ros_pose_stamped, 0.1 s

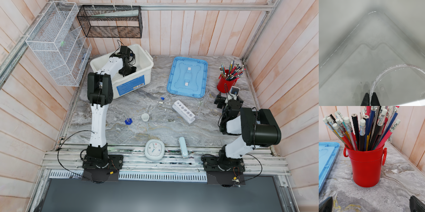R 355 -366 100, 93 -28 -21, -29 -96 2, 92. L 559 219 38, 38 -9 -92, -24 -97 -1, 3. Camera -193 0 880, 52 3 -86, 2 -100 -1
right_pose: {position: {x: 0.3547, y: -0.3665, z: 0.1001}, orientation: {x: 0.772, y: -0.107, z: 0.619, w: 0.098}}
right_gripper: {position: 0.0922}
left_pose: {position: {x: 0.5587, y: 0.2188, z: 0.0378}, orientation: {x: 0.972, y: -0.121, z: 0.200, w: 0.020}}
left_gripper: {position: 0.0031}

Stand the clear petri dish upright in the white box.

right_pose: {position: {x: 0.3546, y: -0.3667, z: 0.1003}, orientation: {x: 0.771, y: -0.108, z: 0.620, w: 0.098}}
left_pose: {position: {x: 0.5571, y: 0.2208, z: 0.0210}, orientation: {x: 0.975, y: -0.117, z: 0.189, w: 0.020}}
left_gripper: {position: 0.0000}
